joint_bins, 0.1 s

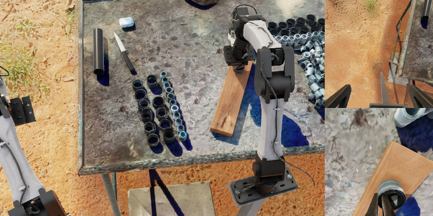R joints -9 123 101 -62 0 0, 433 -379 50, 9 -1 -100, -16 -99 -1, 7. L joints 13 78 98 -83 6 10, 281 362 295, 46 1 -89, 3 -100 0, 92. Camera -361 130 1255, 50 -15 -86, -28 -96 0

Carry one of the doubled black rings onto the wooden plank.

128 128 128 128 128 128 53 128 128 128 128 128 128 255
